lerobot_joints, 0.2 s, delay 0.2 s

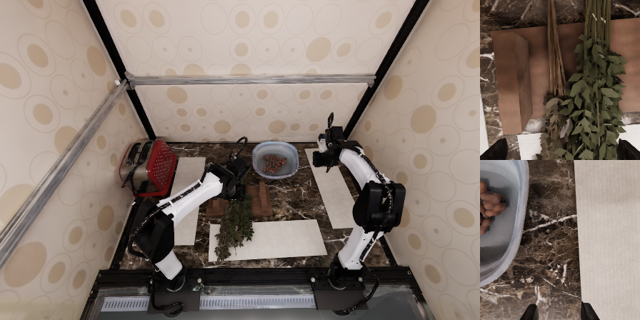R joints 0 107 93 -50 0 -1, 461 -314 166, 45 0 -89, -1 -100 0, 34. L joints -42 94 78 -59 -10 -34, 294 105 155, 30 -1 -95, -7 -100 -1, 87. Camera -127 67 896, 64 -1 -77, -1 -100 0
{"right_j1.pos": -0.1, "right_j2.pos": 106.9, "right_j3.pos": 93.3, "right_j4.pos": -49.6, "right_j5.pos": -0.1, "right_j6.pos": -1.2, "right_grip.pos": 36, "left_j1.pos": -42.1, "left_j2.pos": 94.4, "left_j3.pos": 78.3, "left_j4.pos": -59.1, "left_j5.pos": -10.4, "left_j6.pos": -33.8, "left_grip.pos": 91}

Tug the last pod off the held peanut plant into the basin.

{"right_j1.pos": -0.1, "right_j2.pos": 106.9, "right_j3.pos": 93.3, "right_j4.pos": -49.6, "right_j5.pos": -0.1, "right_j6.pos": -1.2, "right_grip.pos": 37, "left_j1.pos": -31.1, "left_j2.pos": 71.5, "left_j3.pos": 62.6, "left_j4.pos": -60.3, "left_j5.pos": -6.0, "left_j6.pos": -15.0, "left_grip.pos": 92}
